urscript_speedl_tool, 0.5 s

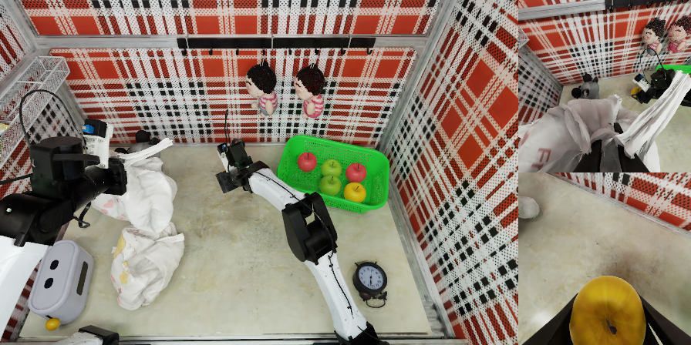R -99 819 659, -36 75 56, 84 0 54, 63. L -309 508 447, 11 49 86, 99 1 -13, 16. Camera 889, 0 77 64, 100 0 0

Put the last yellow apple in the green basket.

speedl(in_tool([0.028, 0.084, -0.103, -0.20, -0.07, 0.27]), a=5) # right
rq_move(112) # right
speedl(in_tool([0.026, 0.119, 0.060, -0.20, 0.00, 0.10]), a=5) # left
rq_move(255) # left
